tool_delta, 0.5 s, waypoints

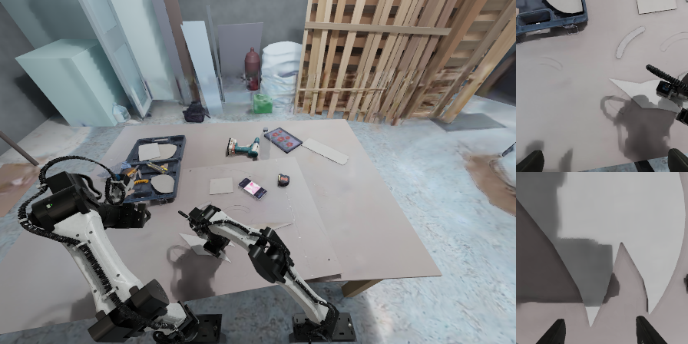R -153 827 315, 5 100 -7, 49 4 87, 55. L -389 537 309, 0 87 48, 100 0 -1, 94. Camera 872, 0 74 68, 100 0 0

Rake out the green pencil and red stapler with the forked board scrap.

R511494508496501495499
